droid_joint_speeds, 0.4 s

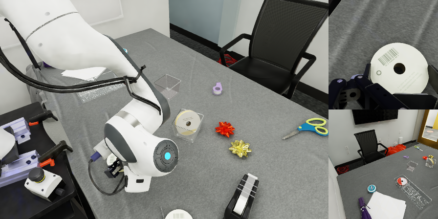R joints -32 47 -18 -106 33 105 2, 341 -278 19, -17 68 -71, 97 25 0, 83. Camera 261 -722 632, 40 62 -68, 81 -58 -5

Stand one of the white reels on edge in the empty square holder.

[0.25, -0.59, 0.04, -0.47, 0.07, 0.48, -0.08, 0.51]
